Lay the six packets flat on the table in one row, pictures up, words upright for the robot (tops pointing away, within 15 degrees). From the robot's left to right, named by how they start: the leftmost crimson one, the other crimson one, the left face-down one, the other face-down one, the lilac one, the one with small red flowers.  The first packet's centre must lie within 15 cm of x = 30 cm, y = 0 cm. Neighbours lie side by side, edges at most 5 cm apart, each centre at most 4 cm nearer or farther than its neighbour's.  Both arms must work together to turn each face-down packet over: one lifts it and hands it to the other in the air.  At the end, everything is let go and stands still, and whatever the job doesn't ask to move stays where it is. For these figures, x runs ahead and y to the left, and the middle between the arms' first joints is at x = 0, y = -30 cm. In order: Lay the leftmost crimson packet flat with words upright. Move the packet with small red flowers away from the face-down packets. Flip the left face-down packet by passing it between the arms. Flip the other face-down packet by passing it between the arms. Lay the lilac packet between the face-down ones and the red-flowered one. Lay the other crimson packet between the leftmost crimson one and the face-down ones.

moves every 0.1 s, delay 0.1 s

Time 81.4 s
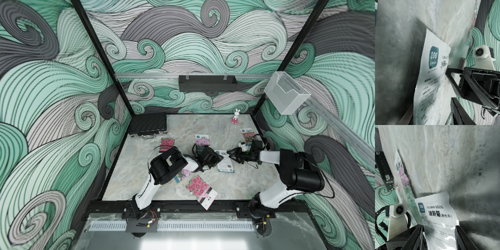C550 R570695342431561539551579466038 L556696333582550529546413519037

R497484505504499502500 L503491503502500497500
R497484506505499502500 L503491503502500497500
R497486507505498502500 L503492503502500497500
R498487508506498502500 L503492503502500498500
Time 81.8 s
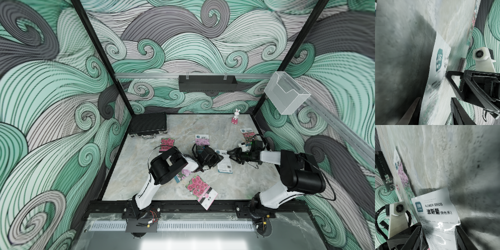C550 R569694341431561538550579465038 L556696333582550529546413519037

R498490508505498502500 L502492502502500498500
R498492505504499502500 L502492502
R499495503503499502500 L502492502
R499496503503499501500 L502492502
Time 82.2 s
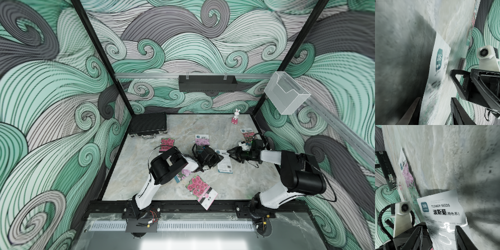C550 R569692342430560539550580467038 L556696333582550529546413519037

R500498502 L502492502
R501499502 L502492502
L502493502
L501494502
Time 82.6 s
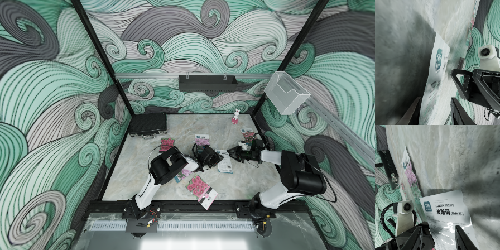C550 R569691343429558540549581469038 L556695333582549529546413519037

L501495501
L501495501
L500496501
L500496500
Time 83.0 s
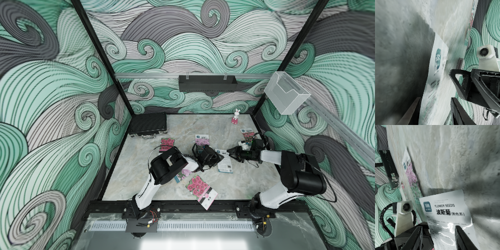C550 R569691343429558540549582469038 L556695334582549530545413518037

L500497500
L500497500
L500497500
L500497500
L500497500
L500497500
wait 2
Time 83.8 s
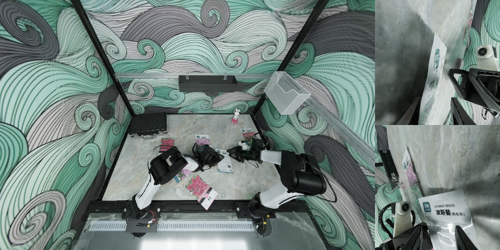C550 R569691343429558540549582470038 L556694334582548530545412517037

hold
hold
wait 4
R500498500499500500535 L499500500500500500463
R501494500499500500535 L499498500500500500463
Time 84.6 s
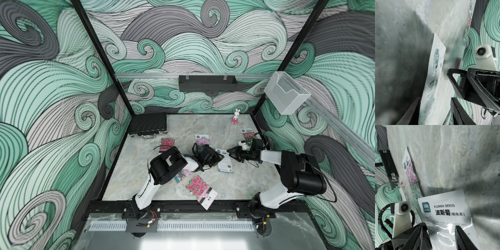C550 R569691343429558540549582470038 L556694334582548530545412517037

R503485499499500500519 L500489500500500499483
R505478498 L499486499500500499500
R507465492501500500500 L497471503502497495500
R508457488502500501500 L495458507504494490500
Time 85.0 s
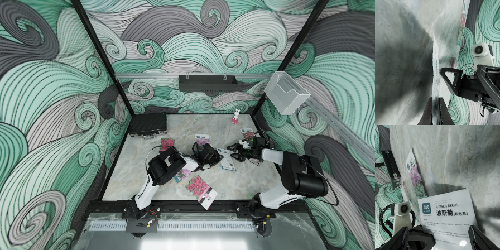C550 R570686344429558540550582470073 L557689334584545531542411515005

R504452478502499502500 L484450521506483486496
R499450471502498504500 L476446535507474482496
R493452472504497505500 L463447547507463480496
R489454477505497506500 L452448555507456477496
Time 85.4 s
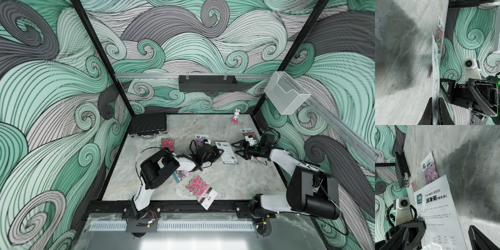C550 R572671341430555545550583477073 L554673339583531546528405513005

R485456494507496506500 L442449555506452475496
R484457508508496507500 L437450552506451472496
R482456524509496508500 L451457543505451469496
R479456533511495509500 L465464536505452467496
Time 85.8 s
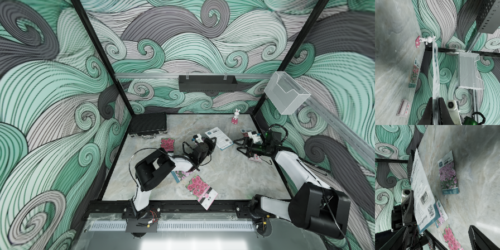C550 R570657340427548548548587487073 L541658354560509580501401511005

R479459536511495509500 L484479525503457468496
R481464534509496508500 L499498513501464471496
R485472525507497507500 L500514504498475481496
R488477519505498506500 L496519503497483488496
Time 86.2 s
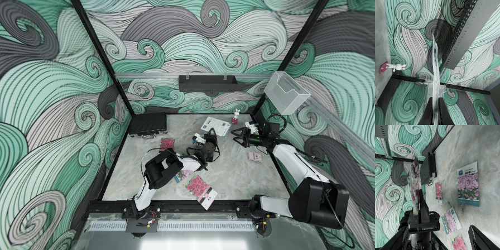C550 R564645350422538549544590499073 L538647362524491597469405498005

R492487511503498505500 L492516503498489494496
R494493507501499503500 L495513504498494496496
R496497504 L500515503498497499496
R496498503 L503518503
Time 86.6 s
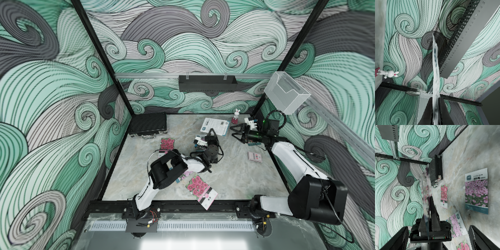C550 R562641353420534550541591503073 L536646361511489599462408494005

R497498503 L504517503
R497498503 L504516503
R498498502 L503511501
R499499501 L502504500
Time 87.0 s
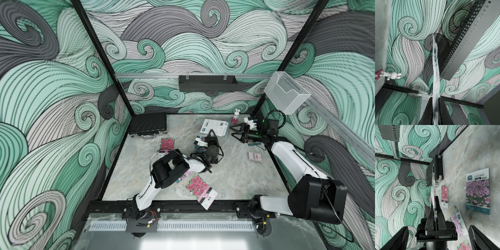C550 R562641354420534550540591503073 L537650362510491599462408495005

hold
hold
hold
hold
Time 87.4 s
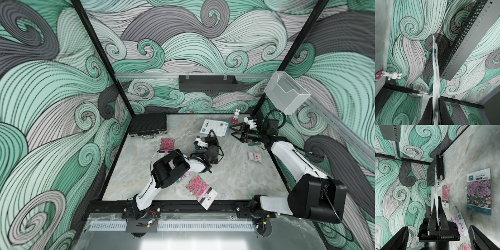C550 R561640354420533550540592503073 L537651362510491599462408496005

R488505507500500500478
R476509515500500500478
R470512519500500500488
R473515522
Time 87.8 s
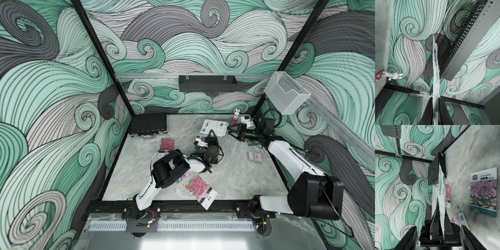C550 R556641356418532547539592505051 L537651362510491599462408496005

R485512519500505499500
R493509515500506499500
R500506510500506499500
R503506506500505498500
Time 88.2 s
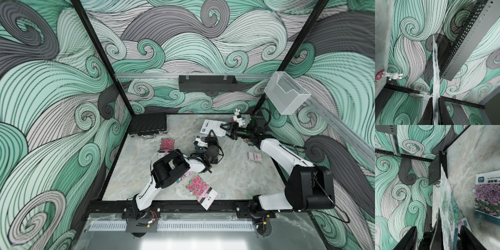C550 R549643360417532547538592505051 L537651362510492599462407496005

R503508504499504498500
R503509502499503498500
R503508502499503498500
R503508501499503498500
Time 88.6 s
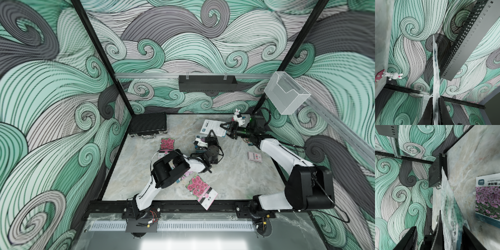C550 R549643361418532548538592505051 L537651362511492599462407496005

R502508501
R502507500
R501504499
hold
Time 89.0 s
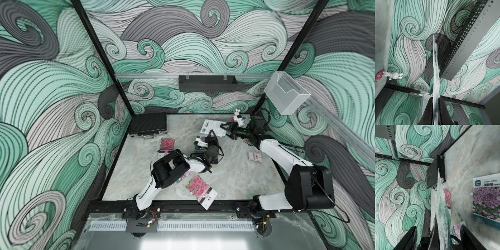C550 R549645362420533550540592503051 L537651362511491599462407496005

hold
hold
hold
R500499500500499501460
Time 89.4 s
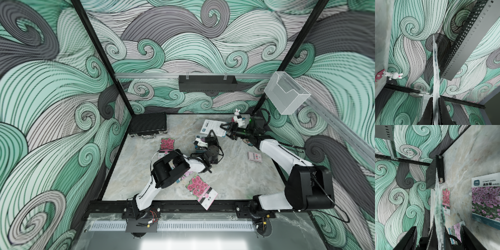C550 R550645361420534550540592503051 L537651362511491599462407496005

R500499500500499501460
R500499500500499501468
R500499499500499501489
hold
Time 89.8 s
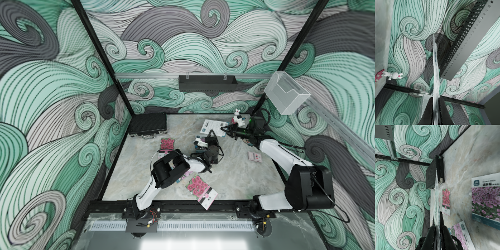C550 R550645362420534550540591503006 L537651362511491599462408496005

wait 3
R498499499
R498499499
R498499499
hold
hold
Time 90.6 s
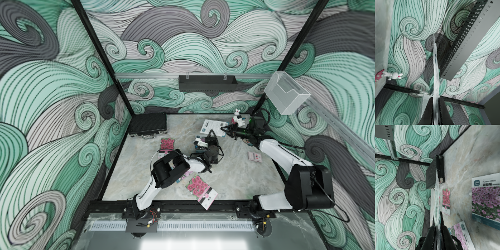C550 R550645362420533550540592503006 L537651362511491599462408496005

hold
L500500500500500500534
L500500500500500500534
L500501493500500500524
R503501502 L499502487
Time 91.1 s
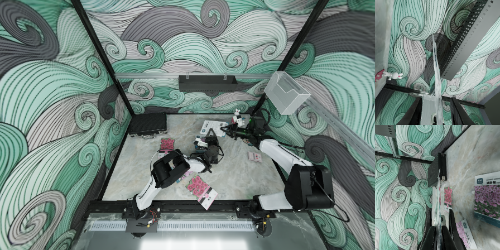C550 R549645361418532548538592504006 L537651362511491599462407496036

R503501504503503495496 L496503477500500501500
R502499506506503493496 L494503468500500502500
R502493510515502484496 L492499472500500507500
R500487513523501476496 L491493482501499512500
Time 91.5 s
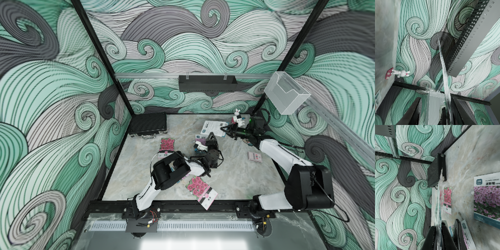C550 R549645361419533549540592505006 L538655356514494599468405499037

R500479516531500468496 L489495502500500522500
R502474517537500462496 L489501515499502531500
R505481514538500458496 L487510525496504539500
R508488512538499455496 L486516529494506544500
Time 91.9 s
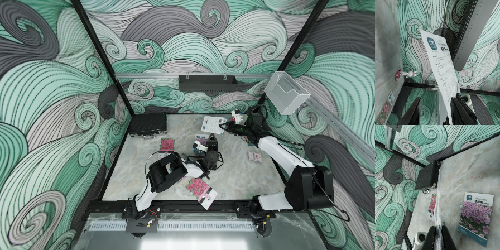C550 R547641365427539556561574529006 L536654355518497598487401499037

R510500510537499453496 L486521526492509546500
R512509511537499452496 L487524522491512547500
R514513509536498451496 L485525518490514546500
R515516507535498450496 L482526516489515545500
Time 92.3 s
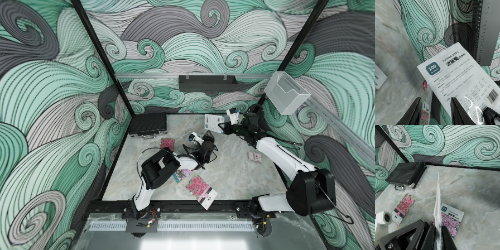C550 R547643367441546566581530551006 L531660365523513596531405506037

R517512507534498449496 L478526513487517543500
R517506507534498448496 L474526510486518542500
R518504506533497447496 L470525504485520540500
R519504506532498447496 L467525499483522539500
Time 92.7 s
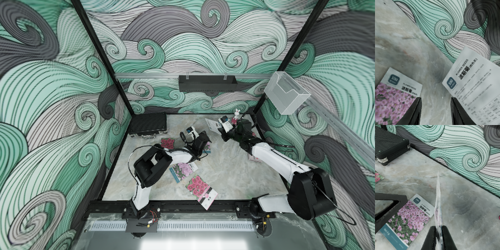C550 R548652367456550574580484558006 L524668369527534590564424510037

R520515505529498446496 L463525491481525536500
R520524506527499445496 L460525486480526534500
R522536503525499445496 L456523477478528531500
R523547500523500445496 L455521470476530528500
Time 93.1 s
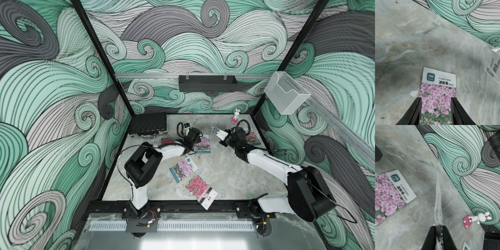C550 R551663366475548584549431553006 L510677369527563573590457503037

R524548496519502451496 L461515467478528522500
R522539495518502457496 L467509467480525516500
R517520501518503471496 L479504473486518510500
R513510505516503482496 L488501480491513506500
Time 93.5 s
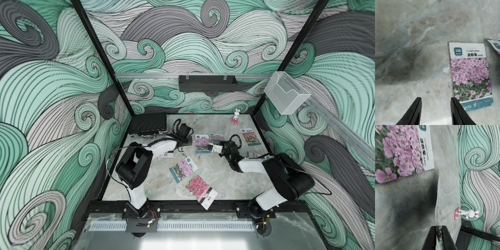C550 R557686361492548588508413548006 L497682361527583549596476487037

R508498507513504491496 L495497489496507503500
R505492507511504496496 L498494496499503501500
R504489505508503498496 L498492501
R504492503506503498496 L498491503
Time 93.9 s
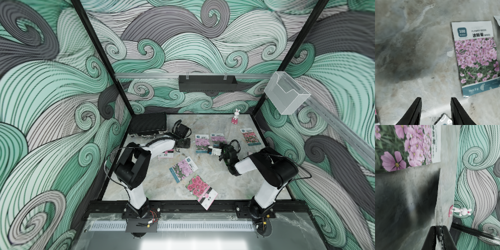C550 R558689362496540592500408540006 L495684357528587540596479480037

R505497501503503498496 L498490505
R505499500502503497496 L498490505503499500500
R506500499501504497496 L498491505503499500500
R506501499500504497496 L498493504
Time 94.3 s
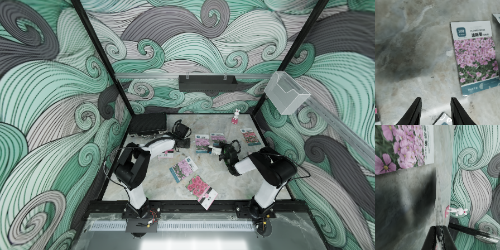C550 R558687363496537593500407537006 L495683357528587541596478480037

R505501499500503498496 L498497502
R503501499 L498500502
R502502499
hold
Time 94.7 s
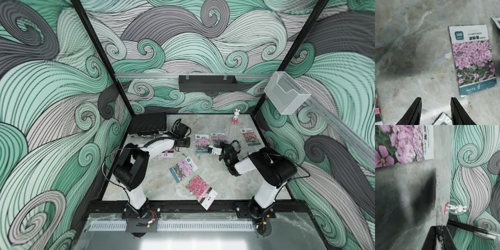C550 R559687362499536593499407536006 L495682357529586542595478480037

hold
hold
hold
R499500501499500500534 L498504497496503501500
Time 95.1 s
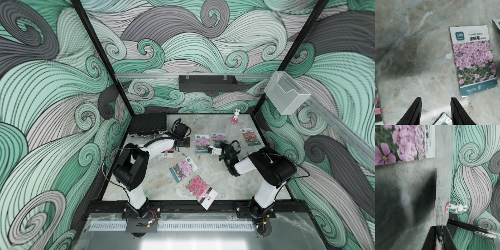C550 R559688362500537593499407537006 L495682358528586542596479480037

R499500501498500500534 L497508493492507503500
R499504502493500500524 L493513483483516503500
R499508504487499500500 L491521471474524504500
R499508503482500501500 L488524457464531500500
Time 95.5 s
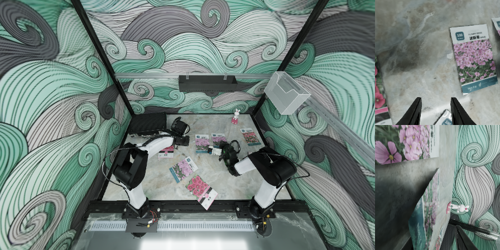C550 R560690362501540592497408540038 L493679358529588537595480475037

R499508500478500502500 L487523444458535497500
R502508487479501502500 L490517437455535488500
R504512475481501502500 L493511433454534481500
R505512462486501501500 L497508437456529471500
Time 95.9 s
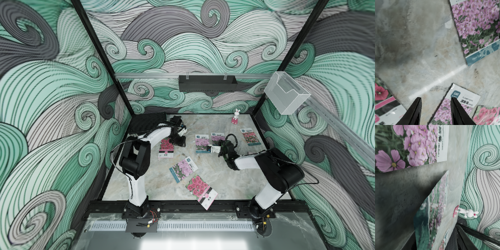C550 R558690363500553585497415553038 L487683352536593499584467457037

R504509457490501501500 L500505442457523464500
R502502455493500501500 L504502454462514460500
R502492459496501502500 L508498467467506458500
R494481467499499502500 L511496477475501465500
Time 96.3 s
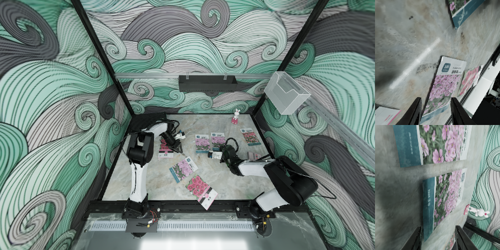C550 R558692350499561579496421561038 L484688342555574460561432459037

R486476471499497501500 L512496484481498472500
R464482475498490500500 L511494487486498481500
R449489476497484499500 L510493489489498487500
R432495476497479499500 L508494490490497492500
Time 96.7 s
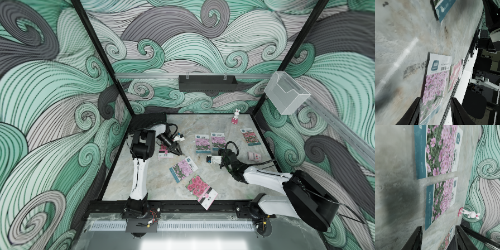C550 R550685341490559580491419559038 L485689339568555451543416466037

R424496476499476500500 L507495491489497494500
R421499470499474500500 L506496491489497496500
R421500465500473501500 L505497491489497496500
R422497459501473502500 L504498491490497497500
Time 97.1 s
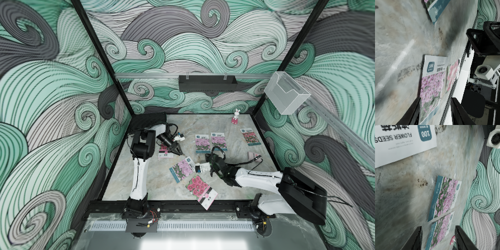C550 R526685331470561573474421555038 L486688339570551451540414467037

R422495456501473503500 L503499493492498498500
R434498458501477503500 L501499495495499499500
R445502463501480504500 L500500496497499500500
R466505477501487503500 L500501497
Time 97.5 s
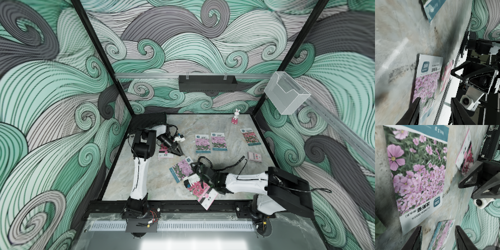C550 R503687316450561562459421545038 L486687337573546449538411474037

R479506488501493503500 L500501498
R487499497501497503500
R491496499501498503500
R494495500
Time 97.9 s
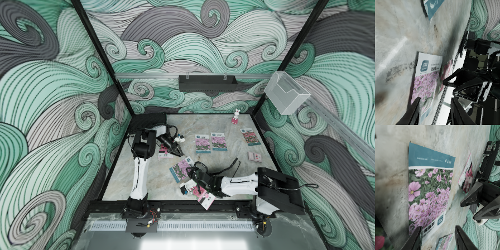C550 R498690312445560558456420542038 L486688336573545448538411476037

R495495501
R496496500
R496497500
R496497500
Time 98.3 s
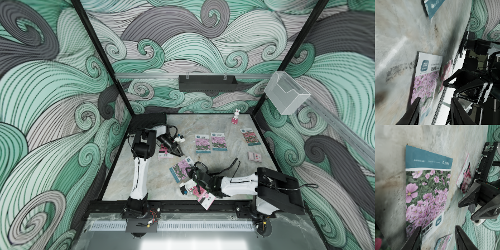C550 R497689312444559558457420541038 L486688336573545448538411477037

R497497500
R497498501
R498498500
hold
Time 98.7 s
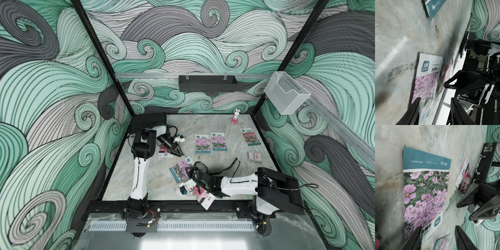C550 R496689312444559558457419541038 L486688337573545449539411476037

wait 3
R499504500 L500503499
R498508500 L500507498
R497515499 L501514497
R496520498 L502519497
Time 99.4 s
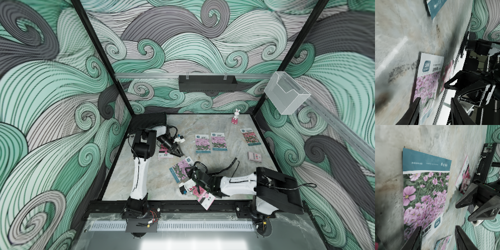C550 R496690312444559558457420541038 L486689336573545449539411476037

R498519497499500500500 L502521497501501501500
R500517497 L501522498
R502511497499501500500 L501520499501502501500
R504510497 L501518498
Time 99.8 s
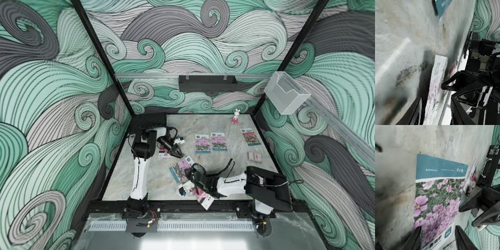C550 R494695312444560557456420541038 L486692336573546450538411474037

R506510497 L500516498
R507510497498501498500 L500515497498502502500
R508510497498501498500 L500514496497502502500
R508510497498501497500 L500513496497501502500
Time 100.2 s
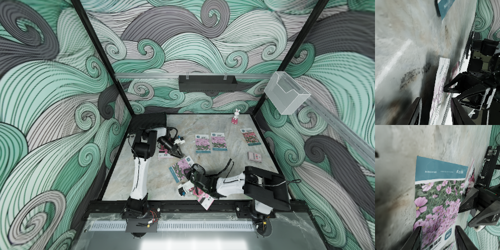C550 R494695311443559557457419540038 L486694336573547451538412472037

R508510497498501497500 L500513496497501502500
R508510497498501497500 L500511497
R508510497498501497500 L500507498
R508510497498501497500 L499505498
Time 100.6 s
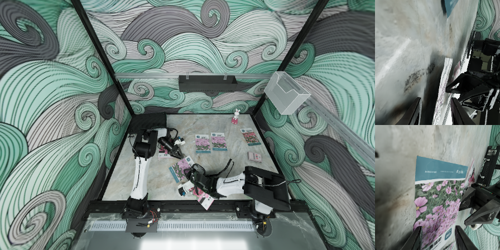C550 R494695311443559557457419540038 L487695336572547450539412473037

R507509497498501497500 L499505498
R507509497498500497500 L499505498
R506509498498500496500 L499505499
R506509498498500496500 L499505499
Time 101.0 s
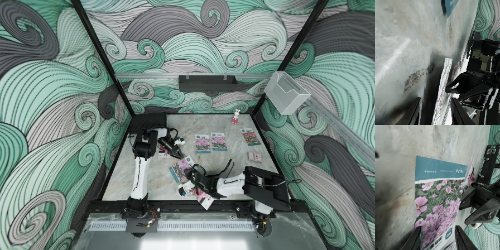C550 R494695311443558558458419541038 L487695336573547449539412474037

R506509498499500496500 L499504499
R506508499499500496500 L499504500
R505507499499500497500 L499504500
R505507499499500497500 L499504500
R505507499499500497500 L499504500
R505506499499500497500 L499504500
R505506499499500497500 L499504500
R504506499499500497500 L499504500
R504506499499500497500 L499504500
R504506499499500497500 L499504500
R504506499 L499504500
R504506499 L499504500
R504506499 L499504500
R504506499 L499504500
R504506499 L499504500
R504506498 L499504500
R504506498 L501503498
R504506498 L504502497501501500500
R504506499 L510501493500500500500
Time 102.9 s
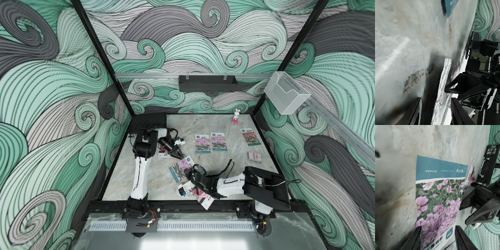C550 R494695311443558558458419541038 L487695335573546449539411476037

R504506499 L516499489
R504505499 L521497487
R504505498 L523496487504502500500
R504506498 L521494491506501500500
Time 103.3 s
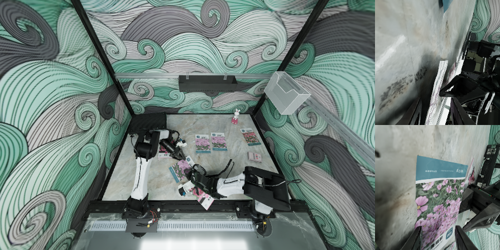C550 R494695311443558558458419541038 L491695331573543447539410481036

R504506498 L517492494506500500500
R503504499 L513491498506500500500
R503502499 L512491498504500499500
R501496499499499499500 L510491498503500498500
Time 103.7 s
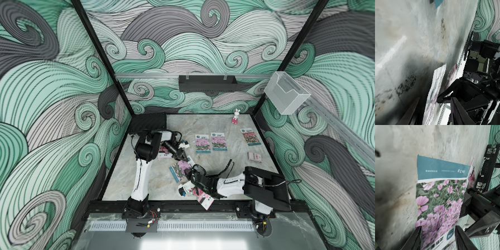C550 R494695311443558558458419541038 L495695329572546448540411478037

R500489499 L507491499503500498500
R499487499500499500500 L506491499503500498500
R497484500 L505491500503501498500
R494484502501500503500 L504491500504501498500
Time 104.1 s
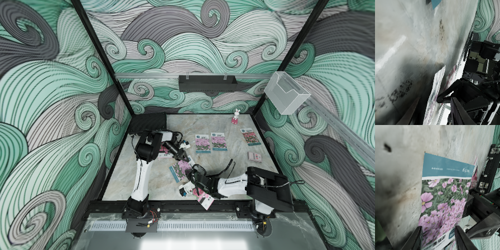C550 R496695311445561557455421542038 L496695328572545448540411479037

R492483503501500505500 L503491501504501498500
R490483503502500506500 L503491501504500498500
R490483503502500506500 L503491501504500498500
R490482503502500506500 L502491501503500498500
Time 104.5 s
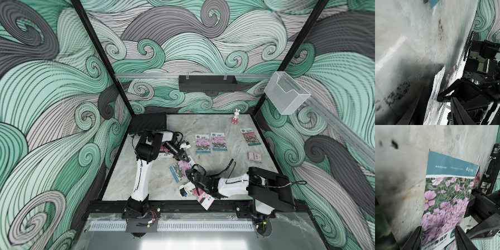C550 R497696310446562557454422542038 L497695328572546448540411478037

R490482503502500506500 L502491502
R490483503502500506500 L501491502
R490483504502500506500 L500491503
R490484504502500507500 L500492503
